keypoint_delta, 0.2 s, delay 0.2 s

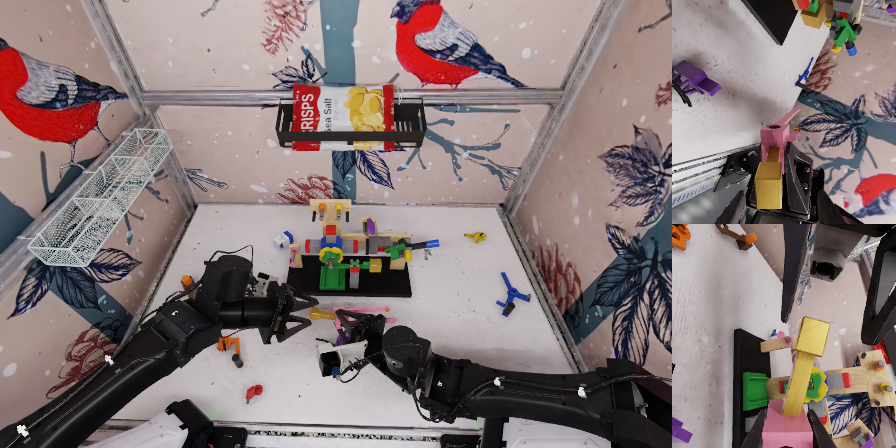R -4 619 322, -67 23 70, 12 -91 40, 23. L -66 581 319, 83 49 27, 36 -83 43, 44. Camera 802, -1 72 70, 100 2 0

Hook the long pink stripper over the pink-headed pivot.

R500500500501490504499510496 L510514504495503505500495508
